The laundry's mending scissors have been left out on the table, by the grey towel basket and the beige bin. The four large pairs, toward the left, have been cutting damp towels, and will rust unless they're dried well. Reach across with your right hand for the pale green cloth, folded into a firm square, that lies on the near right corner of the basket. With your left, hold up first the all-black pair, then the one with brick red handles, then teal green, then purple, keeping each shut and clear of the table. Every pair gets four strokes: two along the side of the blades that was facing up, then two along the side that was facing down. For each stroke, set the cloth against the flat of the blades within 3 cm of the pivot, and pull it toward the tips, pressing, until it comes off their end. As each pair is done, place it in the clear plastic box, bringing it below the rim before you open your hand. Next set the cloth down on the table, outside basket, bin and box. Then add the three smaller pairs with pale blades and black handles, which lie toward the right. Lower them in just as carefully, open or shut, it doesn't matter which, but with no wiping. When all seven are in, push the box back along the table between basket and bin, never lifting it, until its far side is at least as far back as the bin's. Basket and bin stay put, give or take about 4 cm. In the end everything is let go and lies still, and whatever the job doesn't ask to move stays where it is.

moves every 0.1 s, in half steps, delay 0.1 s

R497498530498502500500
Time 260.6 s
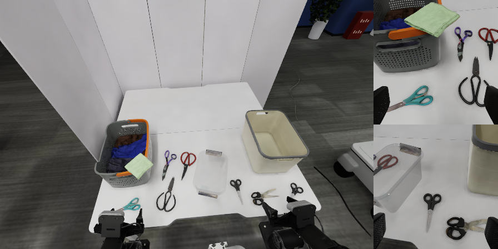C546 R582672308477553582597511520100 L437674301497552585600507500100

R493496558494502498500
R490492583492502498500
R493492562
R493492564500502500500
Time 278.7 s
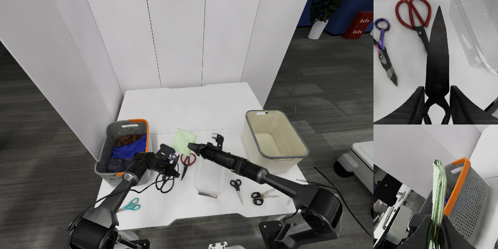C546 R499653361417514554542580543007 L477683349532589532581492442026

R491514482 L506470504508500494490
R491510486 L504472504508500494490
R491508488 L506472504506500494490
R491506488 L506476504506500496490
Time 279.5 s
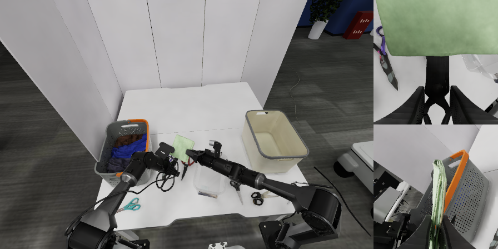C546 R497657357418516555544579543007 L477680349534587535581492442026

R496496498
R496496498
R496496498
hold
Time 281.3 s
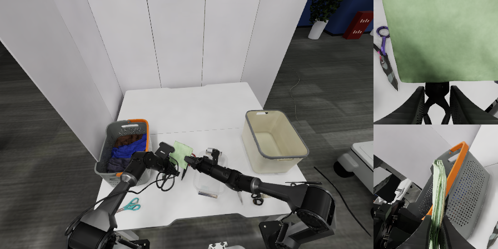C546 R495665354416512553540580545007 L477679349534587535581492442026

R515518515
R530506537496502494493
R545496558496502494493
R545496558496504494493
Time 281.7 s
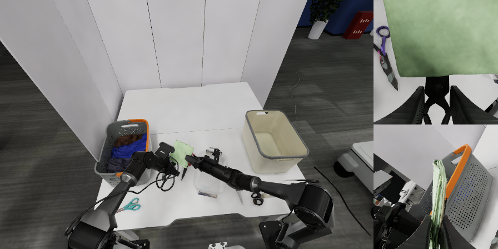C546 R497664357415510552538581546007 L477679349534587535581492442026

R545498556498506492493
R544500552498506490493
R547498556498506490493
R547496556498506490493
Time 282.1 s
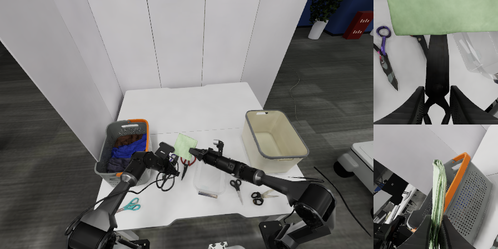C546 R502660363415509551536581546007 L477679349534587535581492442026

R536466544498508490493
R524438535498508490493
R498450500498508492493
R476466463
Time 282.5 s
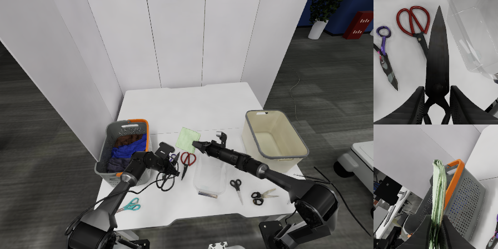C546 R504654369416514553541580544007 L477679349534587535581492442026

R472486457
R470510453
R472528451
R478532459
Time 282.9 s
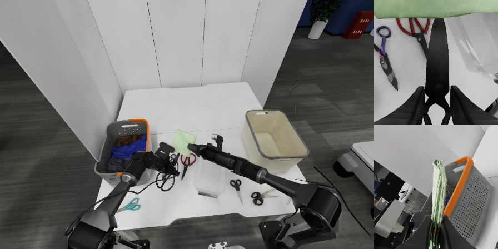C546 R498655360416513553541580545007 L477679349534587535581492442026

R480536461
R480542465
R499556488
R517566511
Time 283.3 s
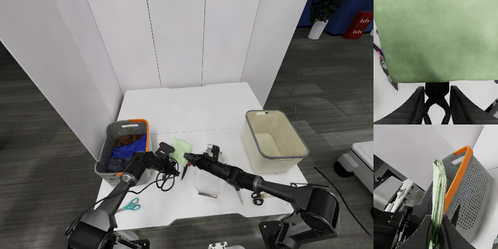C546 R494662353417514554542580544007 L477679349534587535581492442026

R523556521
R519528519
R515520517
R530510537496502494493
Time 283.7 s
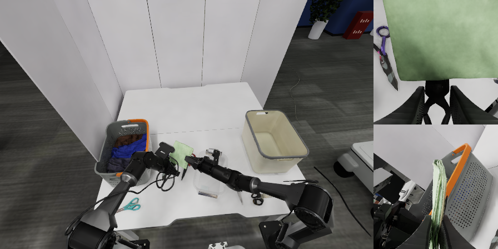C546 R496665354416510553539580546007 L477680349534587535581491442026

R545498558496504492493
R545498558496504492493
R547502556498506490493
R544504554498506490493
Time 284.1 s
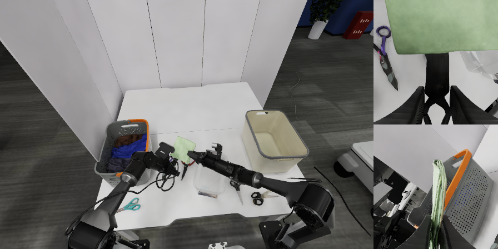C546 R499662360415509551536581546007 L477680349534587535581491442026

R547500556498506490493
R549498560496508490493
R555518568484510497493
R563538575474510503493
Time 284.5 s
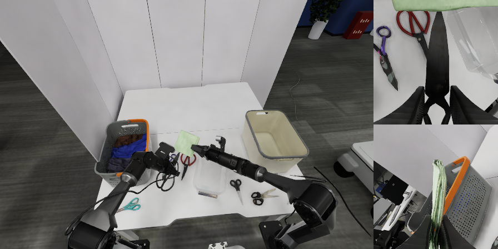C546 R505659367415509551536581545007 L477679349534587535581492442026

R551540560476510503493
R515540513474506511493
R485542477473504519493
R481536469477502517493
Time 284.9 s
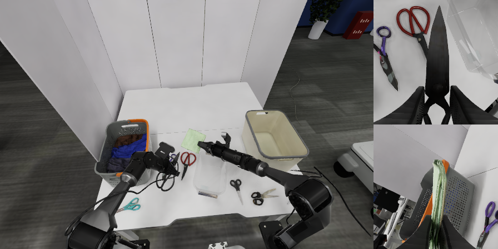C546 R510667373417514554535589530007 L477679349534587535581492442026

R474536461479504515493
R466532451483504513493
R468526451484504511493
R464516450490502506493
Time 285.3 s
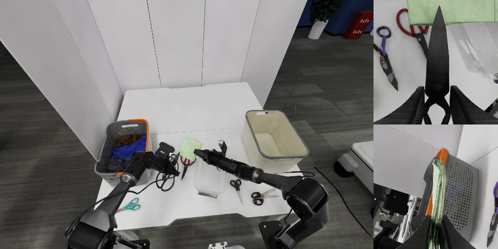C546 R504674364417514553528594518007 L477679349534587535581492442026

R462506448
R462466450
R462428454
R479434475
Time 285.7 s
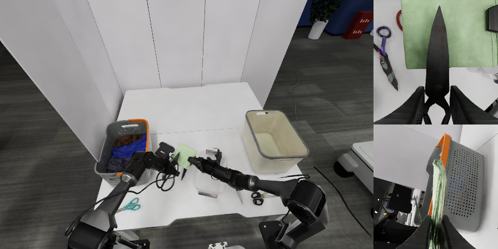C546 R497672355417515553528595516007 L477679349534587535581492442026

R494454494
R513444521504500506493 L500504500
R530428545504498508493 L500504500
R534424553504498508493 L500504500
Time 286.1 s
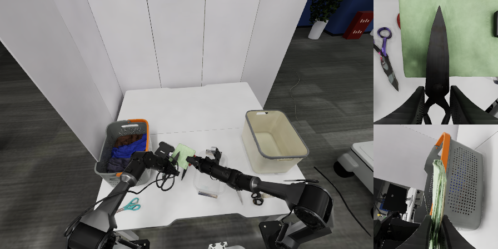C546 R498669358418519554531594514007 L477679349534587535581492442026

R532426547504500510493 L500504498
R528432539506500508493 L500506498
R526432535506498510493 L500506498
R534456543504498510493 L500506498
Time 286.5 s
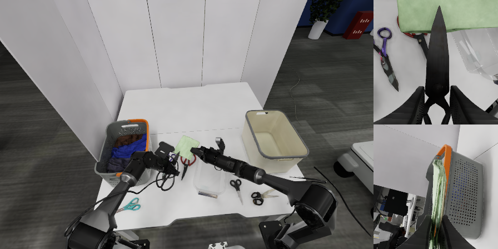C546 R504663366418519554531594514007 L477679349534587536581492442026

R542482548504498508493 L500506498
R540498546504498508493 L500504498
R517532517
R493552484
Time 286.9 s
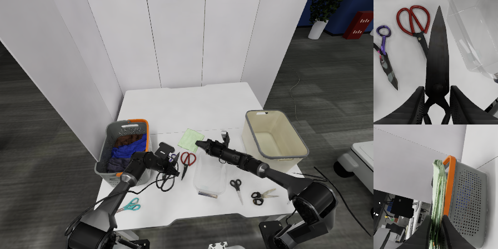C546 R509662372417514554526595516007 L477680349534588535581491442026

R487546475
R476540463
R468534453
R468528455
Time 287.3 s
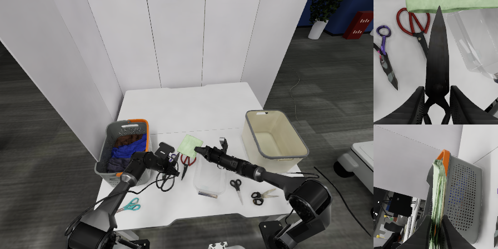C546 R505670366417514554527595516007 L477680349534588535581491442026

R468522453
R466516451
R464474454
R462434456
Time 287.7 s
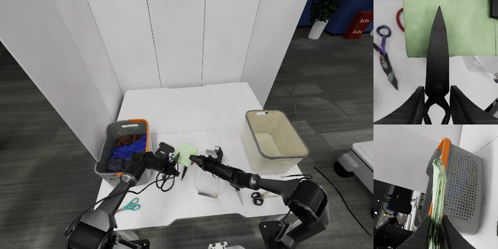C546 R499673357417514553527595516007 L477680349534588535581491442026

R479438477
R494452494
R515432525504498508493
R537410556506498508493
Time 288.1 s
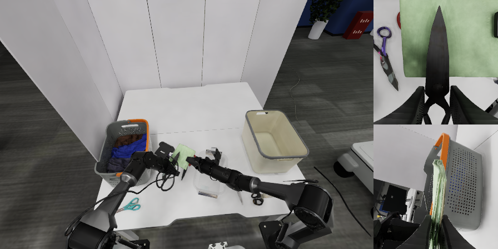C546 R497670356418520554532594513007 L477679349534587535581492442026

R549396576506498510493
R556392580506498510493 L500504498
R536414546504498510493 L500504498
R515436515504496510493 L498504496
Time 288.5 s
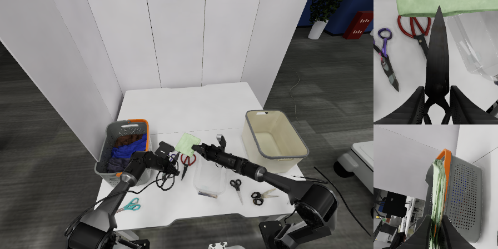C546 R506659369419518555530594514007 L477679350534587536581492442026

R502460500504496508493 L498504496
R502480500
R504486502
R506486504
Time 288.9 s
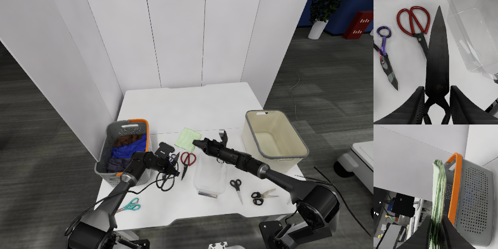C546 R505656369417515553526595515007 L477679349534587535581492442026

R506488504
R504490502
R502494502
hold
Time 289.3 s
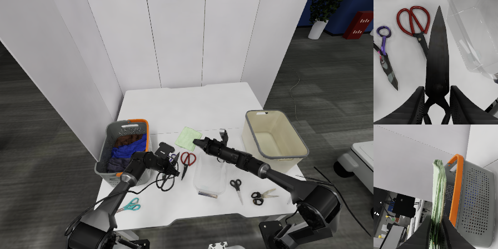C546 R505654369417514554526595516007 L477679349534587535581492442026

hold
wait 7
R525498517504506496494 L528500509496502500490
R550496536508512494494 L557502517492504502490
R566494549512518491494 L579500526492504504490
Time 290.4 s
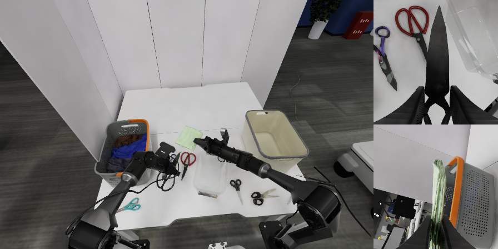C546 R509653371418513556527595517007 L481680350534588532580490441026

R552498538510514494494 L561500521494502504490
R552498538510512492494 L561500521496500506490
R560500541510514492494 L567502521496500506490
R570496547510516492494 L579502524496500508490
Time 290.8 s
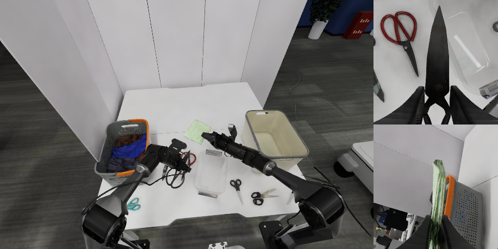C546 R519653379424513564533592519007 L493680353532590529580490440026

R550496534510510494494 L559502519
R550494534508510494494 L559502517500498506490
R556492538508512492494 L565502519502498506490
R566492545508514492494 L579502522504498508490
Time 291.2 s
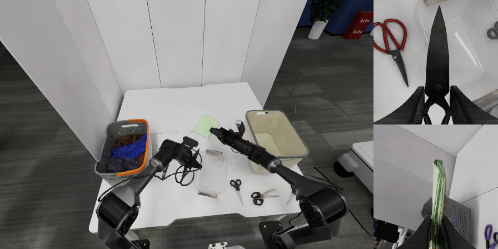C546 R529651386430513570538590521007 L504681356530592527580492441026

R552496534504510494493 L561500517504498506490
R552498534502512494494 L561502517504496506490
R558498537502512494494 L567502519506494504490
R568498545502516494494 L581504522508494504490
